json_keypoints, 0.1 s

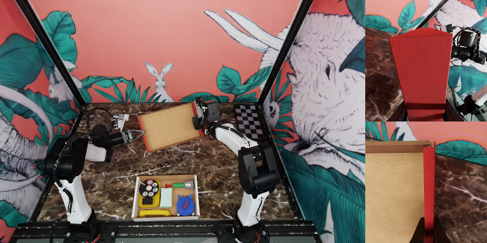R 489 -144 152, 73 25 -63, 33 -95 1, 9. L 406 127 149, 33 -95 1, -63 -21 74, 43. Camera -126 -58 870, 64 -1 -77, -1 -100 0
{"right": {"points": [401.0, -174.0, 227.8, 484.3, -130.8, 151.6, 493.6, -157.8, 151.8]}, "left": {"points": [367.2, 240.0, 148.1, 386.3, 119.8, 172.5, 426.4, 133.3, 125.4]}}

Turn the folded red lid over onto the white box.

{"right": {"points": [401.4, -173.6, 225.0, 485.7, -135.0, 148.1, 492.1, -153.9, 148.3]}, "left": {"points": [369.2, 237.3, 137.7, 401.1, 121.5, 144.9, 413.3, 125.6, 129.6]}}
